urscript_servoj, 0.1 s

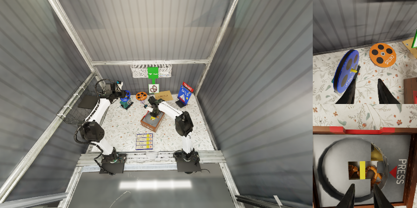R joints 36 114 98 -59 -3 -24, 349 -32 129, 17 22 -96, 87 -49 4, 30. L joints -3 100 96 -31 11 4, 509 245 291, 79 -24 -57, -25 -97 5, 33. Camera -135 -67 901, 63 1 -78, -2 -100 -2
servoj([0.6300, 1.9872, 1.7093, -1.0217, -0.0556, -0.4229]) # right
rq_move(175) # right
servoj([-0.0567, 1.7479, 1.6707, -0.5349, 0.1902, 0.0627]) # left
rq_move(164) # left

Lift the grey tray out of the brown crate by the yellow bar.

servoj([0.6333, 2.0202, 1.7140, -1.0012, -0.0493, -0.4135]) # right
rq_move(173) # right
servoj([-0.2005, 1.6806, 1.6014, -0.5503, -0.0694, -0.1144]) # left
